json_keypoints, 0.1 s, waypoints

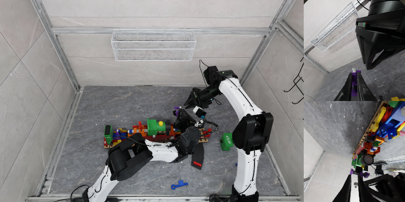R 411 -119 211, -1 66 -75, -93 -28 -23, 14. L 369 -86 220, 100 9 2, 9 -83 -55, 12. Camera -120 65 888, 64 -1 -77, 0 -100 1
{"right": {"points": [411.9, -198.0, 300.7, 426.9, -113.8, 214.8, 394.9, -123.3, 206.8]}, "left": {"points": [249.8, -97.6, 218.4, 370.7, -99.7, 211.7, 367.9, -73.1, 229.2]}}

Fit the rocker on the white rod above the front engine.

{"right": {"points": [395.7, -218.3, 304.5, 415.3, -150.9, 205.7, 385.8, -164.7, 196.2]}, "left": {"points": [236.9, -136.8, 193.6, 357.0, -132.2, 186.5, 355.7, -118.6, 201.2]}}
